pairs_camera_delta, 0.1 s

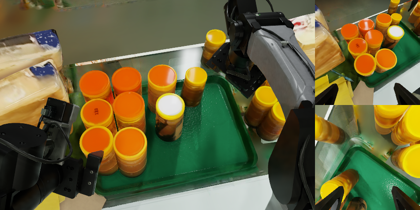R 188 -66 729, 11 24 96, 71 66 -25, 80. L -148 79 524, 22 -25 94, 95 26 -16, 92. Camera 728, 0 -53 -85

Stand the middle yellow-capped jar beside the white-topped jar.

R: position x=+23 y=+3 z=-16 rotation rx=+0.8 ry=+7.9 rz=+13.9 grip=+1 | L: position x=+0 y=+0 z=+0 rotation rx=+0.0 ry=+0.0 rz=+0.0 grip=+1
